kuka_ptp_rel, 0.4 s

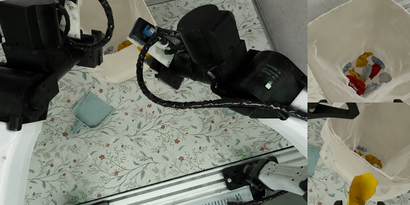R joints 32 96 105 -51 -7 -18, 372 -33 332, 59 51 -63, 75 -64 18, 29. L joints -24 108 121 -56 0 -2, 455 98 327, 67 -30 -68, -40 -92 1, 62. Camera 180 12 741, 20 -6 -98, -24 -97 1

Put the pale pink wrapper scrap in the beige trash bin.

R: PTP_REL {A1 -0.62, A2 15.19, A3 8.89, A4 16.91, A5 4.15, A6 11.07}
R: GRIP(25.8)
L: PTP_REL {A1 11.46, A2 -17.48, A3 -23.35, A4 5.39, A5 -0.78, A6 -0.56}
L: GRIP(62.1)
